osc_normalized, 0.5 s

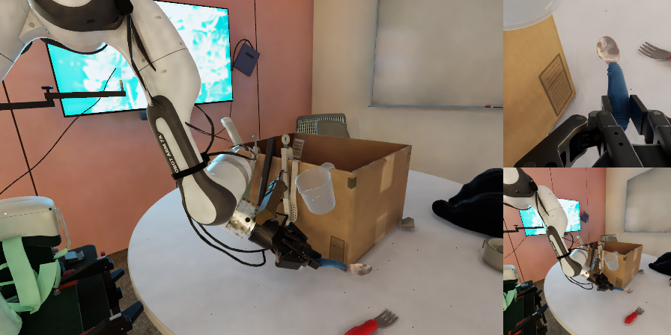R 633 -174 64, 62 -62 -49, -76 -63 -16, 25. Camera 233 -560 460, 50 81 -29, 84 -54 -5

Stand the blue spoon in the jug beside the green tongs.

[-0.198, 0.396, 0.381, 0.333, -0.065, -0.465, 1.00]
